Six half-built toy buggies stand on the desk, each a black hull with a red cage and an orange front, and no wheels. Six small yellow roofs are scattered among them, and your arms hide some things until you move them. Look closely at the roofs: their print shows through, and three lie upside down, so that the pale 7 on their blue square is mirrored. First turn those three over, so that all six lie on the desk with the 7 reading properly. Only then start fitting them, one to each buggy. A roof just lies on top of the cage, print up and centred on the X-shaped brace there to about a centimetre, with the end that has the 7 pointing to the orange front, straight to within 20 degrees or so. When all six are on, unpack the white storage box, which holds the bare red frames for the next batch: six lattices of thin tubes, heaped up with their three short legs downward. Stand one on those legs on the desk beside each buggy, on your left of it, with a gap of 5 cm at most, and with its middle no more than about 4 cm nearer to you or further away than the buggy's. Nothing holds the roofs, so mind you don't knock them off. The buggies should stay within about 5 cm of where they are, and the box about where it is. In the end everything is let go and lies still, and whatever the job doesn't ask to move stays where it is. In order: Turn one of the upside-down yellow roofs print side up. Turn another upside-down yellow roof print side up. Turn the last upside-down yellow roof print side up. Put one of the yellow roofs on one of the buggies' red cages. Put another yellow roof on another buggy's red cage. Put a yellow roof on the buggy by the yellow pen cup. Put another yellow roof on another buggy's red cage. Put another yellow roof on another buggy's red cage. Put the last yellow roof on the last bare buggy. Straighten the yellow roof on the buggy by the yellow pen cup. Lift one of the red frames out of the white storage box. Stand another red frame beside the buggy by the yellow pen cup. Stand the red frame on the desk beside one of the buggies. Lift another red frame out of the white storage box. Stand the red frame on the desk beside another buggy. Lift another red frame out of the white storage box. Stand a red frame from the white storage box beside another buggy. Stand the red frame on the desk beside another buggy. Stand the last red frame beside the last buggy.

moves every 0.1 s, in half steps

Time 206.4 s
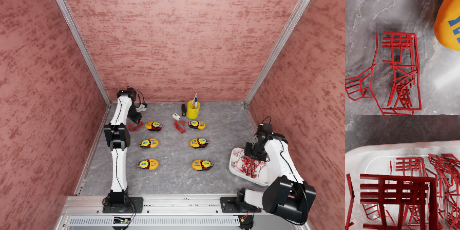C551 R607693335507599511591498459036 L438700395500600503577502437051

R396454436482498507500
R406468438484502506500
R440476451487506503500
R444474458491508502500
R436474462493508501500
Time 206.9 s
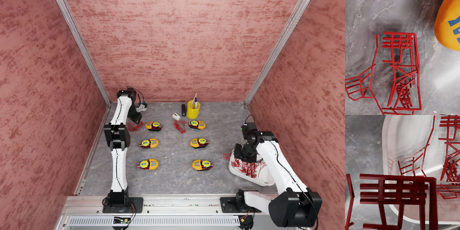C551 R590689329503600505593499463036 L438700395500600503577502437051

R418472462494502502500
R443474467496506501500
R449478467494510500500
R442482465494508500500
R424484462493502501500
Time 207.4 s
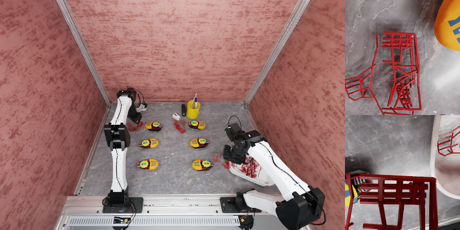C551 R575687326501600505595501468036 L438700395500600503577502437051

R449488470493506498500
R450490472493508498500
R444490471493508498500
R426488468493502498500
R450490475493506498500
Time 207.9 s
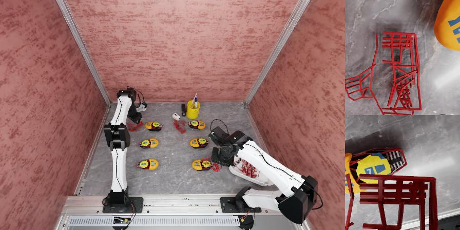C551 R560686322501600503596500471036 L438700395500600503577502437051

R449492477496508498500
R444494477496506498500
R424494475496502498500
R445494481
R448500481496504498500
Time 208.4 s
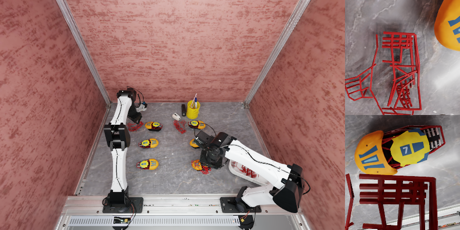C551 R547688319501600501596499472036 L438700395500600503577502437051

R445506481
R428514477496500498500
R448510481
R449512483497502500500
R443514483499500498500
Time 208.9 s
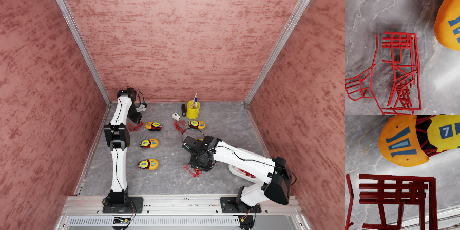C551 R535692316502600500596499473036 L438700395500600503577502437051

R434520480
R448518481
R460514487497502497500
R467508489
R466506487499500498500
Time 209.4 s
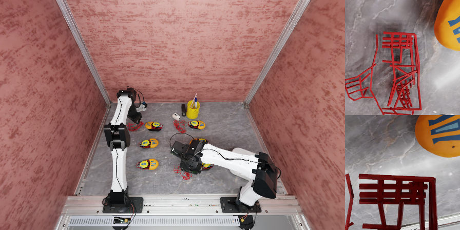C551 R524697314502600500597498475036 L438700395500600503577502437051

R471508485
R478504487497498497500
R484500487
R488500489
R490500488
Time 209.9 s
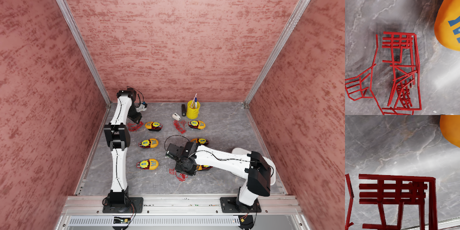C551 R519699314501600500597499476036 L438700395500600503577502437051

R490500488
R490500488496500495500
R495498488496500495500
R501496489496500495500
R505494488
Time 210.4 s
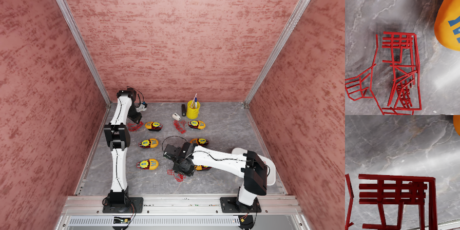C551 R516700313501600500597499476036 L438700395500600503577502437051

R507492489
R508494491498500494500
R511498491498500494500
R510500494498500494500
R507500496
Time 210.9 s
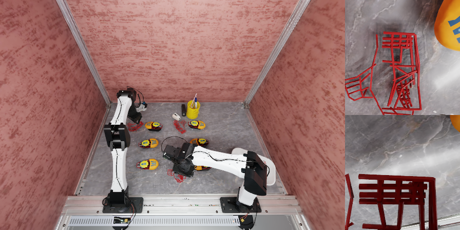C551 R516699312502600499597498476036 L438700395500600503577502437051

R504500499
hold
hold
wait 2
R500528503
R501558502
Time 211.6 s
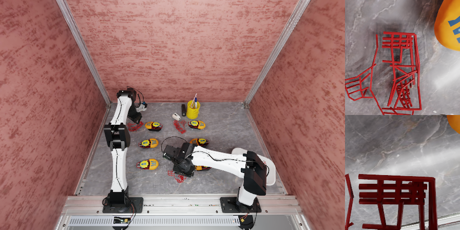C551 R517700312503600498597496476036 L438700395500600503577502437051

R501578502
R501582502
R493568504
R490554506502500506500
R491544505502500506500 L514500486
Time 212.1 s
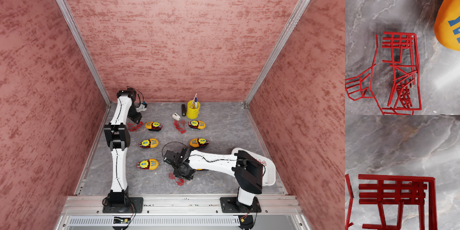C551 R518712311505600498597494476036 L438700395500600503577502437051

R494538502 L528500471500496500500
R498534501 L545496451500494500500
R500530500 L556476452507490499500
R500522500 L569464455513488500500
R502518499 L571466453514486498500
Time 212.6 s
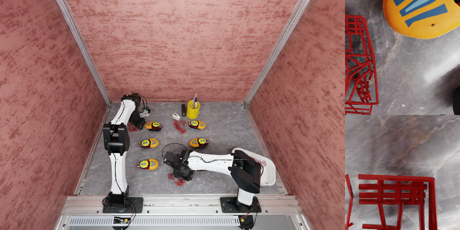C551 R517717312503600498597497477036 L446702384500600498579499439051

R503514497500500500516 L567476449512484498500
R506512498500500500516 L564484446509484498500
R506512498500500500511 L564486446509482498500
R507512496 L567486443509482498500
R506490498 L567484443506482498500
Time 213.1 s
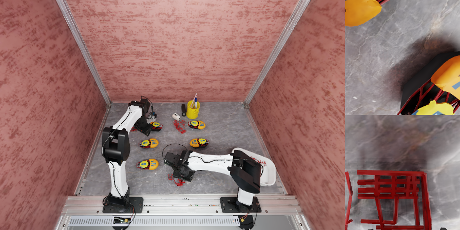C551 R517718312503600498597496477051 L459701371500600499583499444051

R502464499 L566484442506482498500
R515438503 L561486446506482498505
R531414505501502502500 L554490444504482499505
R536410506 L543490455506484498500
R557420509501504502500 L540490458504486499500
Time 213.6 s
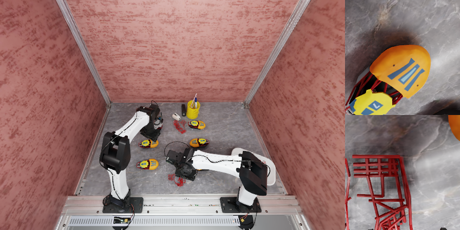C551 R521709311503600498597496475051 L471700361500600499586500449056

R577438514499504498500 L539490459503486497500
R593452513497504497500 L541490455503486497500
R604464509496504495500 L542492451503486497500
R605472506496502495500 L544492450503486497500
R602474506 L542490451503486497500
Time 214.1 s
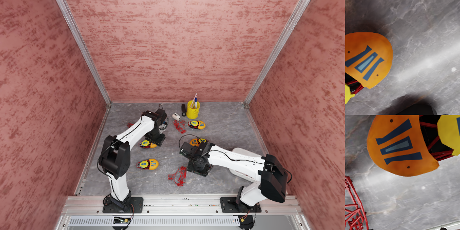C551 R537702315504600497595496469051 L479699353500600499588500453056

R569480502 L528492465503488497500
R569482502496498498500 L527494467502488499500
R576484504 L530494461503488500500
R595482504496500498500 L537494453503488500500
R571482500 L527494461503490500500
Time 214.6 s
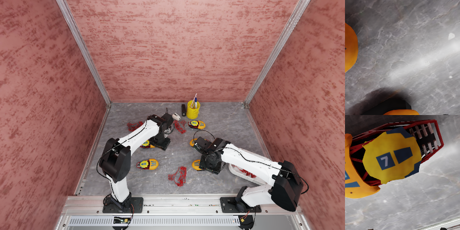C551 R550700317504600496594495466051 L485699347500600499590499456056

R568482497497496500500 L527492464504490499500
R575486499497496500500 L526494462503488500500
R593486502496500498500 L531494456502488499500
R570484499 L524494464503490500500
R567486496497494500500 L523494462503490500500
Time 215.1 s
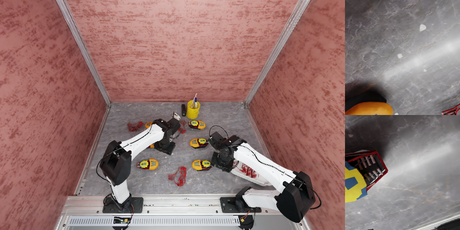C551 R565698319503600495592495462051 L493699339501600499591499459056

R576488496496492498500 L525494458501488502500
R594486499496496501500 L531494453501488502500
R567486496497494500500 L520494462501490502500
R564488493497490500505 L520494462501488502500
R569488494496490501505 L520494459501488502500
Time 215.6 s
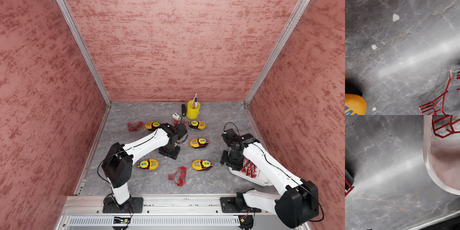C551 R579696321503600493591495459055 L499699333501600499593499463056

R590486498 L527494451501486502500
R564488495498492501500 L519494460501490502500
R560486496498488501500 L519494460501490502500
R567482501500490503500 L519494460501488502500
R586480506 L527492454501488502500
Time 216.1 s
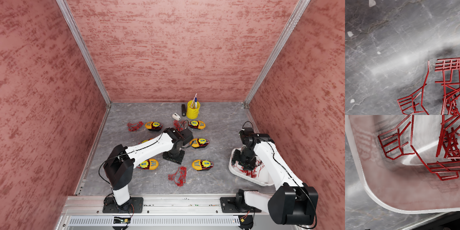C551 R594696321501600490589495455056 L505698326501600499594499466056

R560480506501492502500 L519492463501490502500
R559482508501488502500 L520492465501490502500
R566480507501490502500 L524492467501488502500
R580480508 L529492463501488502500
R562482508501492502500 L525494468501490502500
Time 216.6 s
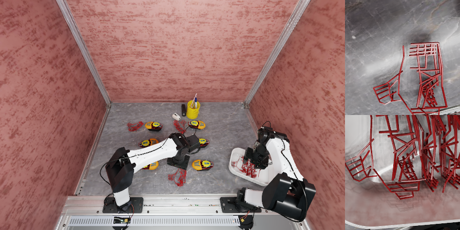C551 R608694323498599490588496452056 L512697319502600499595498469056

R549482506501490502500 L519500470500490503500
R544482505501490502500 L513504476500490506500
R544482505501494502500 L513506478498490507500
R539484503 L513506481500492506500
R531486503 L510504481500494506500
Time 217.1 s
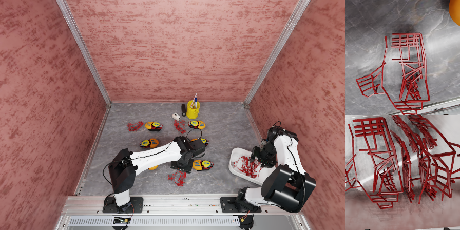C551 R616693324497599490588498453056 L515697315502600499596498472056

R526486499 L506504485500494506500
R524486501 L505504488500494506500
R523486499500498500500 L505504488500494506500
R523486502 L504506486500496506500
R521486500 L504504486
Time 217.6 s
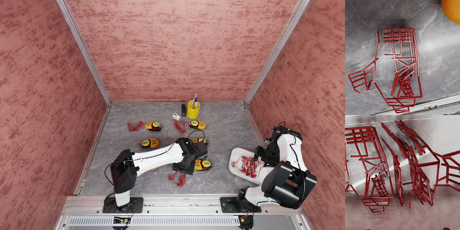C551 R620693325496599489588498453056 L517697313501600499597499474056

R516486500 L501504489
R510486497 L499504493
R507486496 L496506495
R506488498 L496506495
R506488498 L496506495
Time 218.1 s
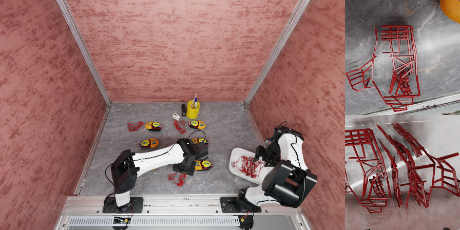C551 R621693325496599489589498454056 L518697312501600499597499475056

R506488498 L496506495
R506490498 L497502497
R503494497
hold
hold
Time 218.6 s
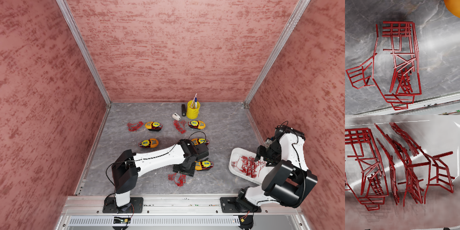C551 R622691325497599489589498455056 L517697311499600498597500475056

hold
hold
hold
hold
L504528505500494497500
L506554510502490496500
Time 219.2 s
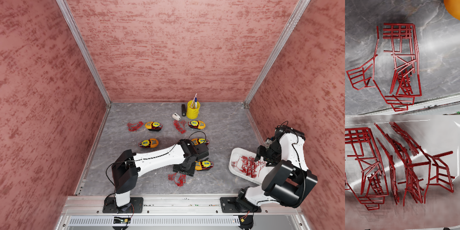C551 R622691325497599489589498455056 L518698312500600499597500476056

L508578512502488496500
L506588510500486494500
L511578509502490493500
L512564511504492492500
L512550511504496492500
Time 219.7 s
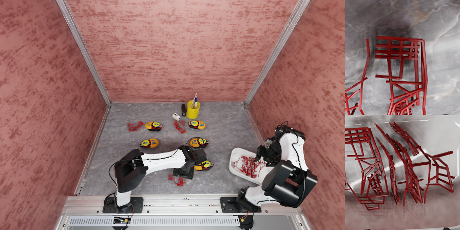C551 R622691325497599489589498455056 L518712312500600499598500481056

L509544508502496493500
L505538506
L502536506
L498530504
L497528503
